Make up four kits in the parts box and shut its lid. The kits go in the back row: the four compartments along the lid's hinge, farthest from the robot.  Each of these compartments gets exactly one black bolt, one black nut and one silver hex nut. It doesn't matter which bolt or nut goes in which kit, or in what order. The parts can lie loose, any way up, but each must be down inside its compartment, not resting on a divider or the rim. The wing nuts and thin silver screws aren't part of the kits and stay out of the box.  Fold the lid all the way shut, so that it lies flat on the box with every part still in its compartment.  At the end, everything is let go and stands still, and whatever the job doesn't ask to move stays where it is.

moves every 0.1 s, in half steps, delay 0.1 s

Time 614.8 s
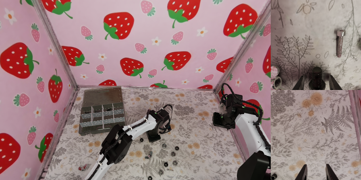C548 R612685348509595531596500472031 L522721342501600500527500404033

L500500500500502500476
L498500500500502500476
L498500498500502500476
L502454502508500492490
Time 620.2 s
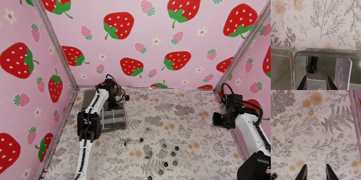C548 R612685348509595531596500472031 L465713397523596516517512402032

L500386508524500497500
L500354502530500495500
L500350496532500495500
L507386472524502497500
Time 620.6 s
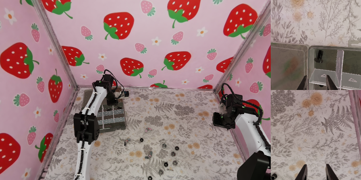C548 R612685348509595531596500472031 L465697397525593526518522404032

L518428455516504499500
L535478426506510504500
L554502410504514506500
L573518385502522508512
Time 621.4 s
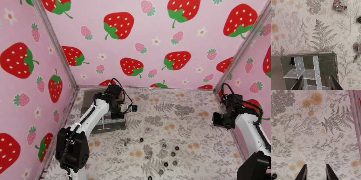C548 R612685348509595531596500472031 L479688362528593524498525403043

L572530367509534514500
L574532365509538514500
L572532363507542514500
L572532363507544514500
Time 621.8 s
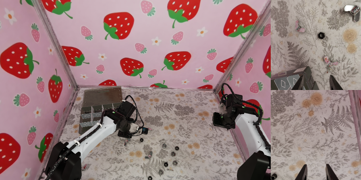C548 R612685348509595531596500472031 L493692336528594519473526407043

L572532361507546514500
L568552357503550518500
L566572355499552524500
L560572367499548524500
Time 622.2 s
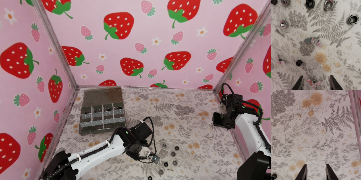C548 R612685348509595531596500472031 L506696310526596510444524421043

L555570379501542522500
L540572410501530522500
L529572435501522522500
L517580469499510526500
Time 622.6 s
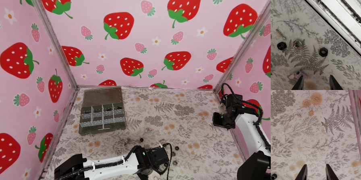C548 R612685348509595531596500472031 L515705289519598502423516438043

L510582492499504526500
L508572506501498524500
L504566508501498520500
L502550506503498516500
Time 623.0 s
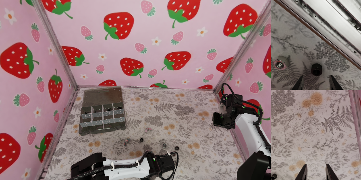C548 R612685348509595531596500472031 L516715286507600499419505441043

L500538504503498512500
L500526504504498510500
L500520504504498508500
L500518504504500508500
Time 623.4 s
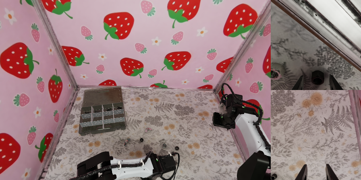C548 R612685348509595531596500472031 L517719286504600498419503441043

L498518504504500508500
L498518504504500508500
L496520502504500508500
L494518502502498508500
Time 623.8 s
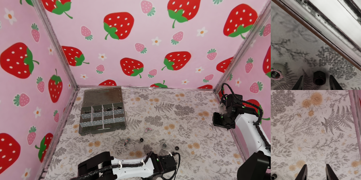C548 R612685348509595531596500472031 L517719287504600499419502441043

L496510502
hold
hold
hold
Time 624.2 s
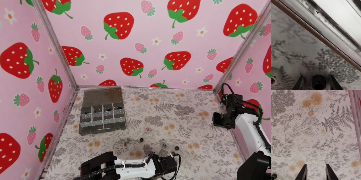C548 R612685348509595531596500472031 L517721287501600500420501440043

hold
hold
L498500498500500500460
L498500498500500500460
L498500498500502500478
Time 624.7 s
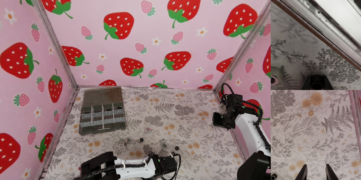C548 R612685348509595531596500472031 L517721287501600500420501440021

L498500498500502500481
L498500498500502500481
L498500498500502500481
L506460502503502488490
L514420503507500474490
L510388506508500464490
L502374506510500460490
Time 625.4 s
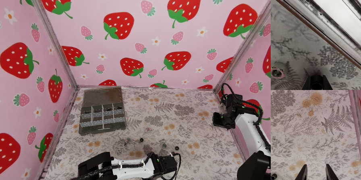C548 R612685348509595531596500472031 L518716287507600502420507440020

L475392519508494466490
L451416534507488474490
L421448564503478486490
L404466584500470494490
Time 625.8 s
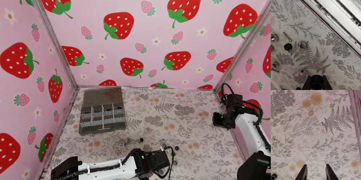C548 R612685348509595531596500472031 L514699290525597508425524438020

L388482603496460500490
L377492610494456504490
L371512612488452511490
L371528608483452515490
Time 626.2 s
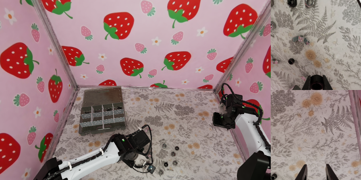C548 R612685348509595531596500472031 L496696309521597514444523421020

L375522606484452511490
L379510607486454507490
L385486617496456500490
L387476623502458498490
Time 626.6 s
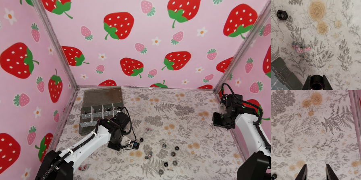C548 R612685348509595531596500472031 L473699328509599511471513405020

L385480621502464498490
L381486617500466500490
L381486619502472502490
L381486619502474502490
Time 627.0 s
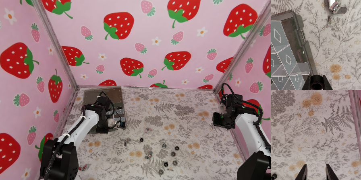C548 R612685348509595531596500472031 L453697349505599514495514401020

L379484619504480504490
L375486618504482506490
L373488614502486508490
L375490610500488508490
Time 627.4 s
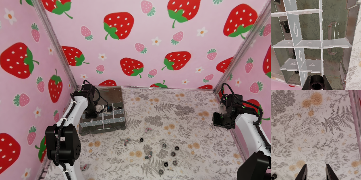C548 R612685348509595531596500472031 L433694370502598518510518402020

L392500591498492506490
L407512570494494506490
L438534537486498503490
L459552520482500501490
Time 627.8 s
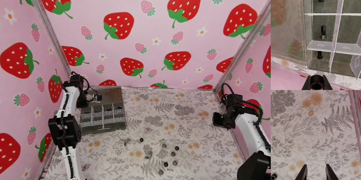C548 R612685348509595531596500472031 L415694388497598521516521404020

L480576497478502499490
L489588488476502497490
L493584488478502497490
L494582492480502497490
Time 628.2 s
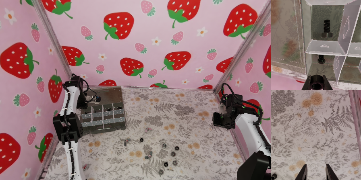C548 R612685348509595531596500472031 L412705389497599511516511402020

L494560498486500499490
L494538498492500498490
L492516498
L492504498
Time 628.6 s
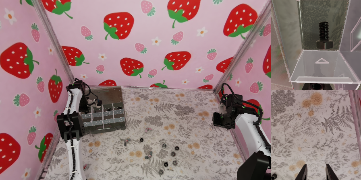C548 R612685348509595531596500472031 L412714389499600503516503401020

L494504498
L494504500
L494504500
L494504498
L496506498
L496506496
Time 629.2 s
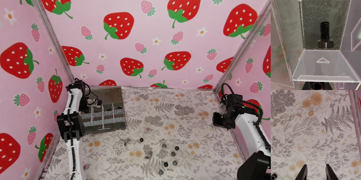C548 R612685348509595531596500472031 L412714389499600504516504401020

L496506496
L498504498
hold
hold
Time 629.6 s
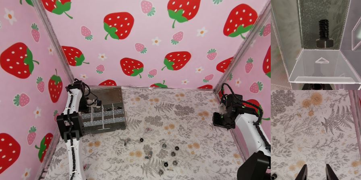C548 R612685348509595531596500472031 L412715389499600503516503401020

hold
hold
hold
hold
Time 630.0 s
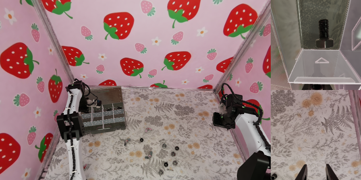C548 R612685348509595531596500472031 L412715389499600502516503401020

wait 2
L502500500500500500514
L500500500500500500507
L500500500500500500505
hold
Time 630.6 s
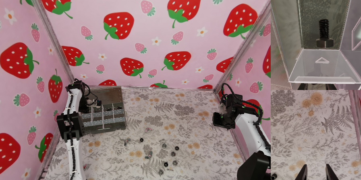C548 R612685348509595531596500472031 L412715389499600503516503401028

hold
hold
hold
L498448504512500501500
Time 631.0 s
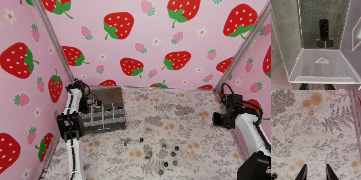C548 R612685348509595531596500472031 L412715389499600503516503401026

L498396508524500505500
L498360506532500507500
L498330506540500506500
L514338497538498506500
L529368485532498505500
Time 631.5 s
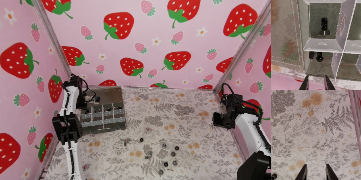C548 R612685348509595531596500472031 L412699388497599514516514402026

L563424465520496499500
L594462458514496495500
L630488450510494492517
L648496447512492489517
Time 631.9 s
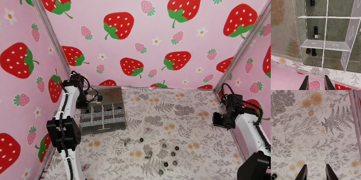C548 R612685348509595531596500472031 L422689380497598518515518403030

L656498443512492489510
L658498441513492487500
L658498441513492487500
L657502439511492485500
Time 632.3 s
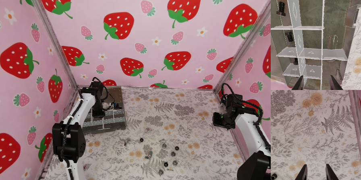C548 R612685348509595531596500472031 L447693367501599515513515402043

L659526437503492488500
L659550433496494490500
L661548429496494490500
L661540427497494488500
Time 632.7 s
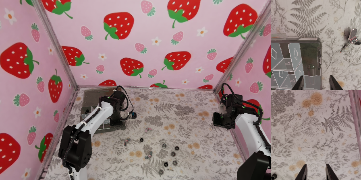C548 R612685348509595531596500472031 L474699355504599512509512401043

L649538433497494488500
L637538438496492490500
L606548453494490494500
L587552468494490496500
